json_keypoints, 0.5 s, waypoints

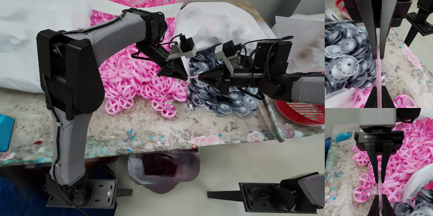R 347 -75 178, 30 91 -28, 95 -32 -3, 5. L 365 -19 159, -27 -78 -56, -95 32 1, 8. Camera 6 52 522, 53 1 -85, 2 -100 0
{"right": {"points": [311.4, -184.8, 211.8, 335.4, -71.4, 178.3, 359.3, -79.5, 177.5]}, "left": {"points": [398.0, 75.0, 226.1, 352.1, -14.8, 159.5, 378.3, -23.6, 159.1]}}

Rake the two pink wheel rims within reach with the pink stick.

{"right": {"points": [309.7, -184.6, 217.1, 336.1, -71.5, 185.3, 355.1, -77.8, 185.1]}, "left": {"points": [398.4, 75.8, 228.5, 345.2, -11.3, 161.5, 387.2, -25.4, 161.3]}}
